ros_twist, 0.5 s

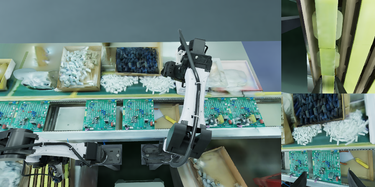R 316 -170 261, 47 31 -83, -7 -92 -38, 59. L 7 400 -165, 5 -8 -100, -16 98 -9, 18. Camera -118 -26 872, 48 -2 -88, -2 -100 1

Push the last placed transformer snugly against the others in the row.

right_twist: {linear: {x: 0.000, y: 0.000, z: 0.000}, angular: {x: 0.00, y: 0.00, z: 0.00}}
right_gripper: {position: 0.060}
left_twist: {linear: {x: -0.001, y: 0.001, z: 0.000}, angular: {x: 0.00, y: 0.01, z: 0.00}}
left_gripper: {position: 0.000}
